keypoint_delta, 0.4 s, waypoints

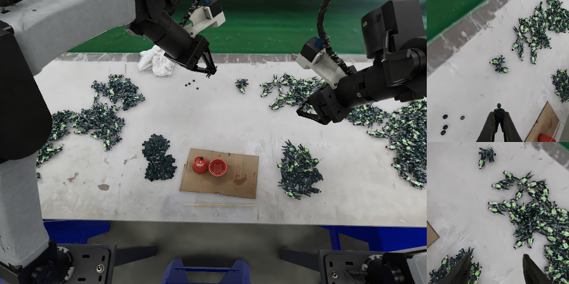R 196 465 266, -38 89 26, 73 12 67, 59. L -17 466 359, 61 79 -4, 58 -48 -66, 12. Camera 548, -2 93 36, 100 2 0

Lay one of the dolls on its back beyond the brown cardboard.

R479506486438438507415444538 L481502473544443509562443485
